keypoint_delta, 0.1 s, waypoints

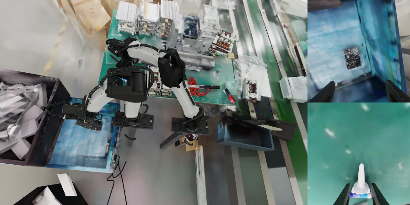R -26 854 525, 0 100 0, 85 0 -53, 31. L -213 896 284, -23 94 24, 32 -16 93, 79. Camera 875, 14 91 39, 99 -16 0

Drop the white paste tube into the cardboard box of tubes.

R500502501508500495495499503 L500500500502499504499501496
